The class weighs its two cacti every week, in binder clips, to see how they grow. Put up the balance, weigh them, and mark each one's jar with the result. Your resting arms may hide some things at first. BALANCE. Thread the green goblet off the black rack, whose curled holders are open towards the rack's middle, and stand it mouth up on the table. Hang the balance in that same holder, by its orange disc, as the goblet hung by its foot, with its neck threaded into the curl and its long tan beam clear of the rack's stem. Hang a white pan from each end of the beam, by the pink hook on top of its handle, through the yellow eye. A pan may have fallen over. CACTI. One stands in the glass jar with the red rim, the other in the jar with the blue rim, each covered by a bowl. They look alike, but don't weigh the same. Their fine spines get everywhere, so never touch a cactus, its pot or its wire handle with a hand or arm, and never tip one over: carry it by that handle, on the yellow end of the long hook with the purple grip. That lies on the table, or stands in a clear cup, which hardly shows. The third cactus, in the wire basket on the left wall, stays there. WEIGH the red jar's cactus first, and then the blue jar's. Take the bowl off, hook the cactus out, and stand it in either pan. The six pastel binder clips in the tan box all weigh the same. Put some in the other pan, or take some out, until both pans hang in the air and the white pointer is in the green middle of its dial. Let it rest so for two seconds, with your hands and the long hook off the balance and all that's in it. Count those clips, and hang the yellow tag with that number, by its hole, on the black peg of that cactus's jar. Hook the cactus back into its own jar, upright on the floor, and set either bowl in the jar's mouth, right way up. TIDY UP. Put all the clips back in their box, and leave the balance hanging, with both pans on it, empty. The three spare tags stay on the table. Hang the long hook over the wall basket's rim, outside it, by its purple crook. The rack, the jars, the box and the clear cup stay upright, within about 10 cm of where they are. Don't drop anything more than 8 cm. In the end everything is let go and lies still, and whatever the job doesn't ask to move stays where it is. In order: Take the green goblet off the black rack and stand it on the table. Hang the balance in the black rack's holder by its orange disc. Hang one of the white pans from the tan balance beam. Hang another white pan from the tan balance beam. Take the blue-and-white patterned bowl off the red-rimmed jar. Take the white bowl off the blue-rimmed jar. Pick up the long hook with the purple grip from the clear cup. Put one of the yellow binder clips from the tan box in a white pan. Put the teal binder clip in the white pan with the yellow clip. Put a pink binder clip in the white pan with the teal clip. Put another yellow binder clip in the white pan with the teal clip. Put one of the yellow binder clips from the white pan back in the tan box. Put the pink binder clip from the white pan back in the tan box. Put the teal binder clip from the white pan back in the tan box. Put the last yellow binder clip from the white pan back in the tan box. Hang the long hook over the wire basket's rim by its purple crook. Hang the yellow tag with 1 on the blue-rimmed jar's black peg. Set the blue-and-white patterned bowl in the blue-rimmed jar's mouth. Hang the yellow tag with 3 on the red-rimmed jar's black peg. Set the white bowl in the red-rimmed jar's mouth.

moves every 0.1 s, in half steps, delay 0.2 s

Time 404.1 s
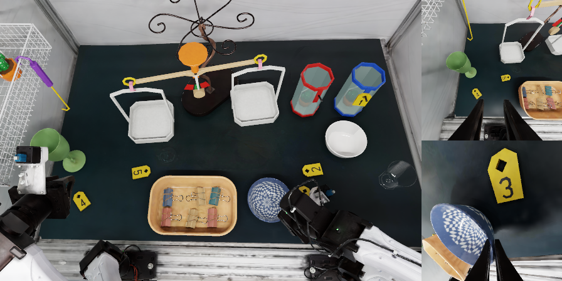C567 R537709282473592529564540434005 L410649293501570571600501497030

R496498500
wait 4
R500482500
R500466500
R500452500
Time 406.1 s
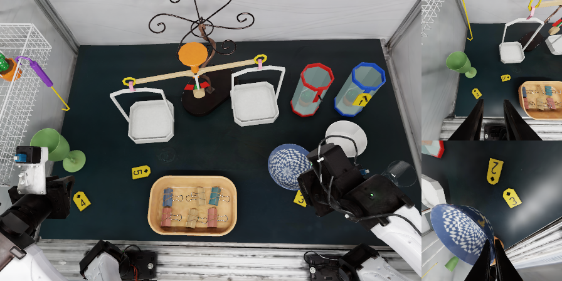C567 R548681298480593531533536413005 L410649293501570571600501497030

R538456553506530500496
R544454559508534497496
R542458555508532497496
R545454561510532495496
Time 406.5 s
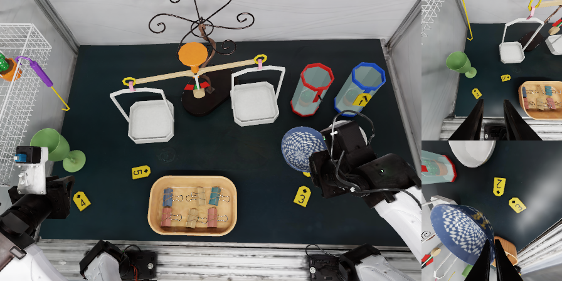C567 R553676306485593533519535408005 L410649293501570571600501497030

R549454563510534495496
R544458557510530495496
R549454561510532493496
R551452560510534493496
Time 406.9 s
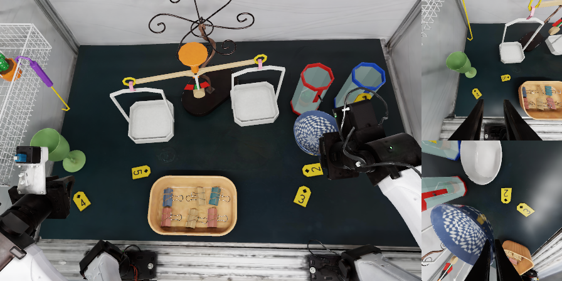C567 R559671316491593535505536407005 L410649293501570571600501497030

R546454555510530493496
R550454556509532491496
R550456550507530491496
R548456551507530491496
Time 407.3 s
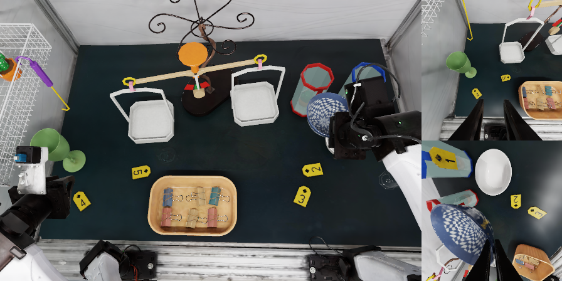C567 R565666325498593537492537407005 L410649293501570571600501497030

R539466535507524491496
R534470526505520492496
R532470522504518494496
R532468526506518494496
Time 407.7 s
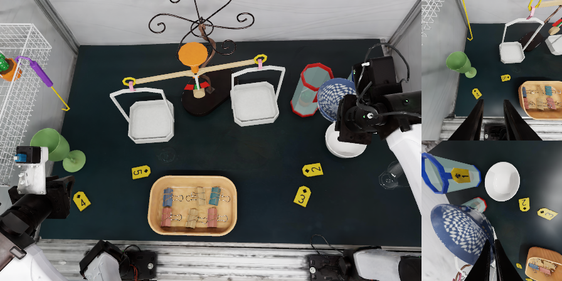C567 R569663331502593537484537408005 L410649293501570571600501497030

R532470524507518491496
R527474518505516492496
R527474516505514492496
R527474518506514494496
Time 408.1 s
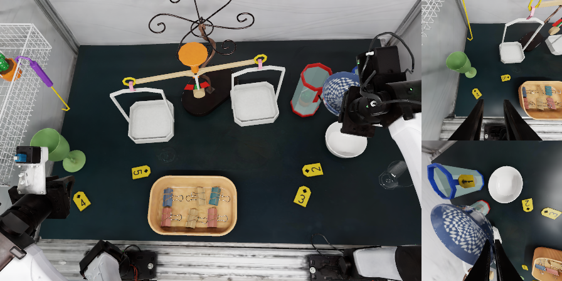C567 R572661334505593537480537409005 L410649293501570571600501497030

R527474516505514492496
R525476516505514492496
R521478510507512491496
R521482506508510493496
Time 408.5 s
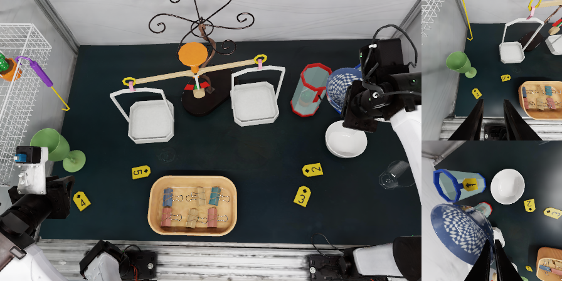C567 R573659337506593536477537410005 L410649293501570571600501497030

R518482503508508493496
R518482503508508493496
R516482503508508493496
R516482503508508493496
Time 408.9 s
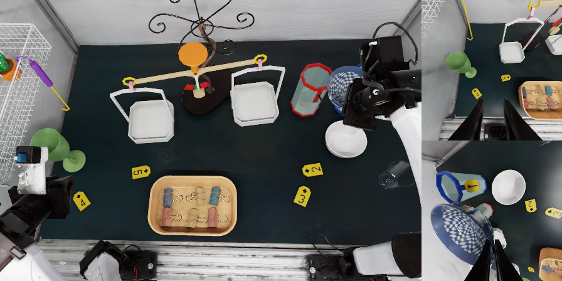C567 R573659337507593536476537410005 L410649293501570571600501497030

R514482503506506494496
R510484503506504496496
R506486504506502498496
R504492500
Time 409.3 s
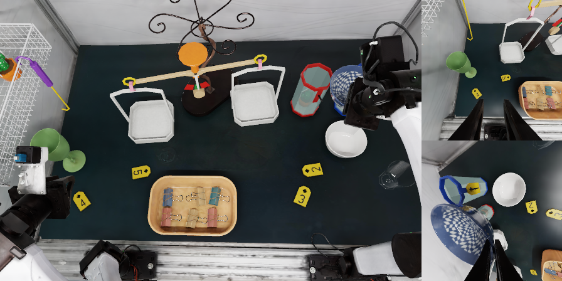C567 R575658337510592537475539411005 L410649293501570571600501497030

R500494500
R500494500
R498496500
hold
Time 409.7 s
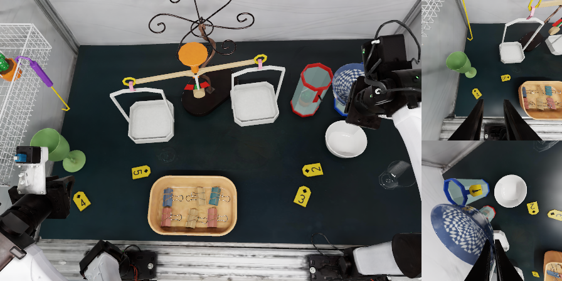C567 R576658337511592538474539412005 L410649293501570571600501497030

hold
hold
hold
hold
